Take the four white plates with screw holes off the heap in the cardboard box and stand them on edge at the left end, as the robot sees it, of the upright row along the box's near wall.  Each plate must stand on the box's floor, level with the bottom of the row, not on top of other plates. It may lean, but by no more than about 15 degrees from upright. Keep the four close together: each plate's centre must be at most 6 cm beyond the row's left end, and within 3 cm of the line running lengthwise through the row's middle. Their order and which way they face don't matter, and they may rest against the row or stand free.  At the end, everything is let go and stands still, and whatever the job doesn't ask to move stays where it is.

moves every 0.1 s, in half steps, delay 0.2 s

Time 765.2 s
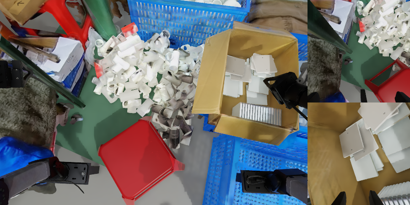C572 R592654318481575563563559449030 L397623314502587550600499497093

R456520566524552544500
R458524565521552544500
R463526561520554545500
R464526560520554545500
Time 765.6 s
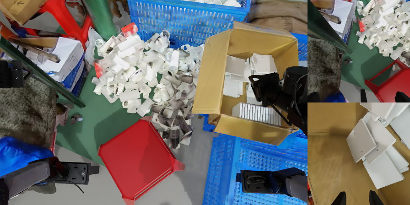C572 R583661324482568571539571442030 L397623314502587550600499497093

R469526557517552542500
R474524550515550538500
R486508539514540530500
R493506535512534523500
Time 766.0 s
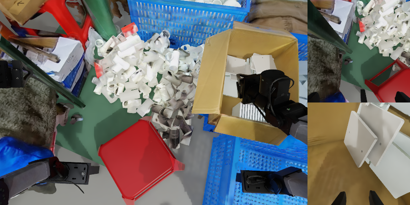C572 R576670330486564576513577438030 L397623314502587550600499497093

R495508531510530517500
R494516529506526515500
R495512523507520513500
R497500524509516509500
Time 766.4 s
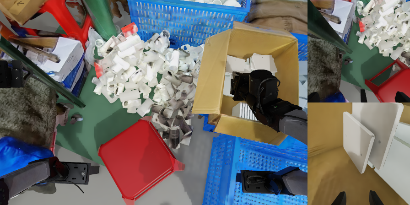C572 R574674334491562578497578438030 L397623314502587550600499497093

R499494526512512506500
R497498524510508503500
R497502524510506503500
R497502524507506503500
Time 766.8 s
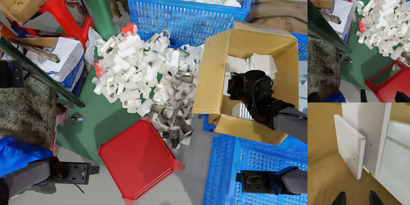C572 R574678336493562579491578438030 L397623314502587550600499497093

R498500521507506503500
R498496518507504503500
R500488517508504501500
R500486517508504501500
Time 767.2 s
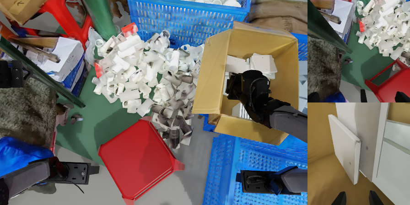C572 R574680337494562578490578438030 L397623314502587550600499497093

R500488514508504501500
R500488514507504503500
R502490513506504501500
R501492509506504501500
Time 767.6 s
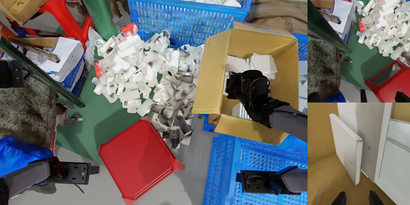C572 R573680338493561579490579439030 L397623314502587550600499497093

R500492507
R500492507
R500494503
hold
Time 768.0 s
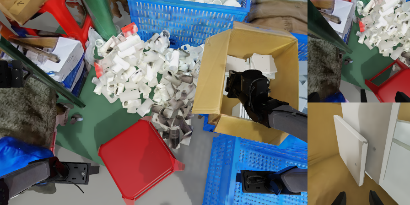C572 R574679339495559581489580441030 L397623314502587550600499497093

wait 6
R489504508497498500500
R479506515
R474510519497496500500
R480516507494496499500
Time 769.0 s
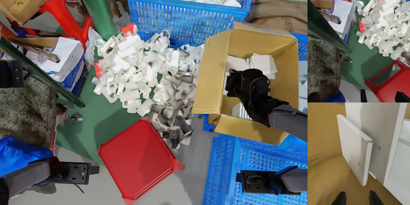C572 R573678340495558582488581442030 L397623314502587550600499497093

R493524500493498497500
R498524501493500497500
R500526503492500496500
R501524502493500497500
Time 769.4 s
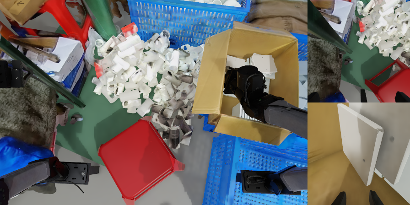C572 R570679343494558581489580442030 L397623314502587550600499497093

R502522503493500497500
R503524505493500497500
R503522505493500497500
R503518500493500497500
